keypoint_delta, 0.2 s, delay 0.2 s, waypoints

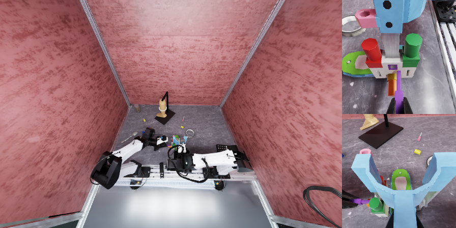R 73 697 272, -6 51 86, 100 3 5, 14. L -34 769 308, 84 54 1, 5 -6 -100, 8. Camera 873, 1 77 64, 100 -1 0

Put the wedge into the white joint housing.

R501500500513502500485501499 L501497503499501516499499500
